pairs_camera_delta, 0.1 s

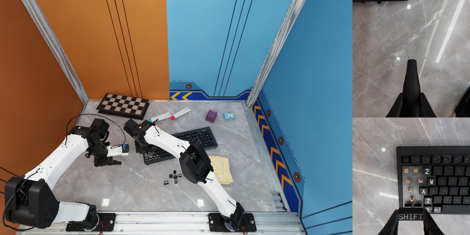R -155 168 906, -8 44 89, 97 -18 17, 34. L -311 207 809, 11 61 79, 24 75 -61, 23. Camera 885, 0 -64 -77

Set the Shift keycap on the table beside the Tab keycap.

R: position x=-1 y=+0 z=+1 rotation rx=+0.3 ry=+0.1 rz=-0.1 grip=-3 | L: position x=+0 y=+0 z=+0 grip=-23
